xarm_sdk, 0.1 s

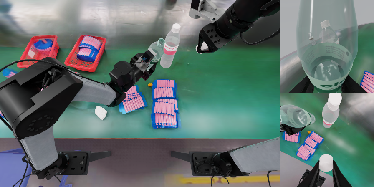R 349 -207 264, 27 8 -96, 54 -84 8, 30. L 418 -53 136, 77 -64 -2, -61 -72 -32, 53. Camera 58 -6 553, 41 1 -91, 0 -100 -1
right.set_servo_cartesian([349.0, -206.7, 264.3, 175.2, -15.6, 34.2])
right.set_gripper_position(268)
left.set_servo_cartesian([418.1, -53.0, 136.2, -93.3, -71.4, -126.7])
left.set_gripper_position(474)

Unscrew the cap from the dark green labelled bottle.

right.set_servo_cartesian([350.5, -234.6, 266.9, 175.3, -18.1, 25.2])
right.set_gripper_position(0)
left.set_servo_cartesian([452.3, -32.5, 136.7, -99.4, -76.3, -118.3])
left.set_gripper_position(109)
